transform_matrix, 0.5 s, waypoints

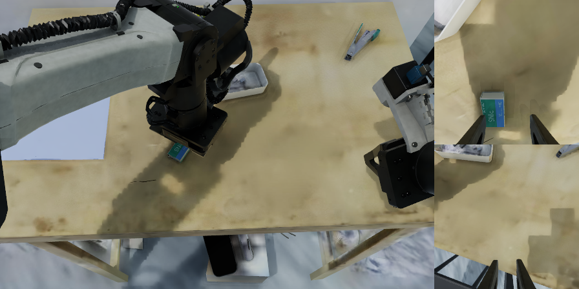R 257 -210 131, 52 20 -83, 36 -93 0, 20. L 326 47 31, -1 0 -100, -49 -87 0, 48. Camera 57 5 555, 45 0 -89, 0 -100 1
right matrix: 0.777 0.355 0.519 0.257 0.295 -0.935 0.198 -0.210 0.556 -0.001 -0.831 0.131; gripper: 0.020
left matrix: 0.871 -0.491 -0.006 0.326 -0.491 -0.871 0.002 0.047 -0.006 0.001 -1.000 0.031; gripper: 0.048

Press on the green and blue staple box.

right matrix: 0.777 0.356 0.520 0.257 0.295 -0.935 0.199 -0.210 0.556 -0.001 -0.831 0.131; gripper: 0.021
left matrix: 0.872 -0.489 -0.003 0.325 -0.489 -0.872 -0.001 0.046 -0.003 0.002 -1.000 0.030; gripper: 0.049
